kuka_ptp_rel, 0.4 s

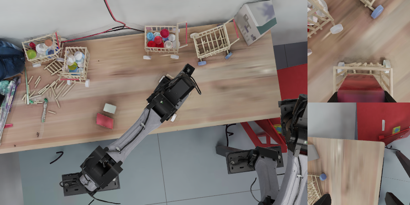R joints -21 53 66 -80 7 66, 164 -389 227, 33 -24 -92, -95 -7 -32, 68. L joints -52 110 92 -48 -7 -8, 302 -38 131, 35 -23 -91, -67 -74 -7, 50. Camera 162 63 1474, 7 -2 -100, -13 -99 1

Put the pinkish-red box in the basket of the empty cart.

R: GRIP(69.1)
L: PTP_REL {A1 0.02, A2 -0.05, A3 0.07, A4 -0.12, A5 0.01, A6 0.03}
L: GRIP(48.0)
